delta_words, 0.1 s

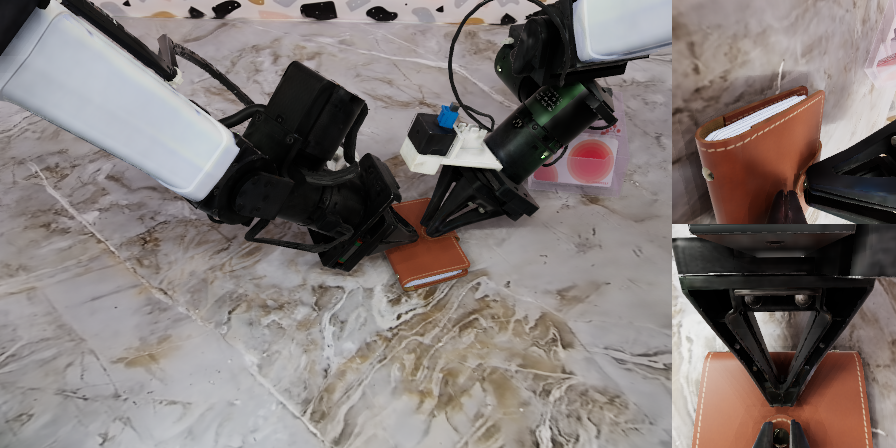R 102 481 434, -66 71 -23, -31 2 95, 9. L 69 487 424, 72 66 23, 62 -75 22, 0. Camera 517, -1 74 67, 100 1 0

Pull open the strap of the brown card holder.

R right 3 up 14 away 1 tipaway 0 open 26 L left 4 down 11 near 3 tipnear 1 tipleft 1
